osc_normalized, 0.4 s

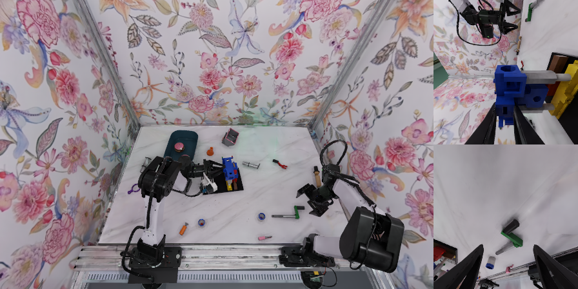R 198 -336 66, 7 19 -98, -83 -54 -16, 79. L 348 36 123, 13 -99 0, 0 0 -100, 26. Camera -124 71 882, 63 -1 -77, 0 -100 1

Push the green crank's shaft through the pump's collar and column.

[-0.024, -0.043, -0.013, 0.158, 0.185, -0.373, -0.69, 0.000, 0.000, 0.000, 0.000, 0.000, 0.000, 0.55]
